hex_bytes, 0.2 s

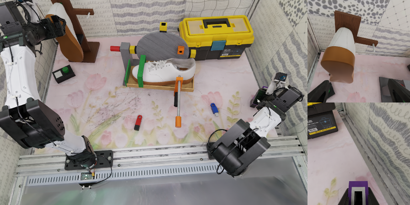R 475 717 439, 28 54 79, 94 2 -34, 24. L -393 476 600, 8 43 90, 98 -20 1, 90. Camera 833, -2 88 48, 100 2 0

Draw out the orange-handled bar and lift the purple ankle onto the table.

7FE7FC80080280780CFFF85473A83182482A851003
